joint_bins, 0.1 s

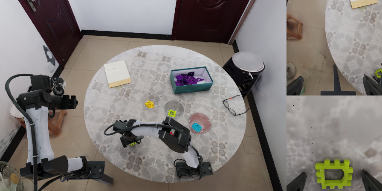R joints 65 119 80 -48 4 38, 173 45 14, 9 4 -100, 46 -89 0, 87. L joints 13 77 99 -85 7 10, 271 356 319, 47 -1 -88, 2 -100 3, 92. Camera -136 -34 980, 56 0 -83, -2 -100 -2

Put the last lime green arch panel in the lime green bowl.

128 128 128 128 129 128 133 128 128 128 128 128 128 255
